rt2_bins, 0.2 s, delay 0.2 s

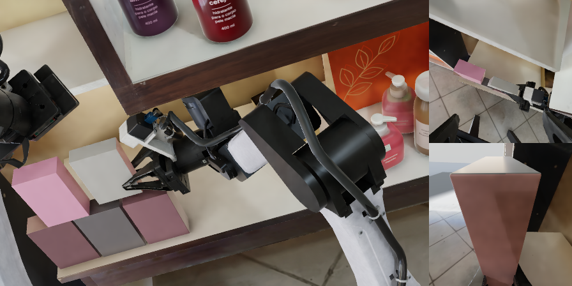R 298 181 166, -8 99 -15, 100 9 4, 20. L 233 221 383, 63 13 -77, 44 -87 21, 91. Camera -298 -117 850, 67 16 -73, -6 -96 -27

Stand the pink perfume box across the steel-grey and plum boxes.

0 128 128 128 128 127 129 255 128 128 128 128 128 128 1
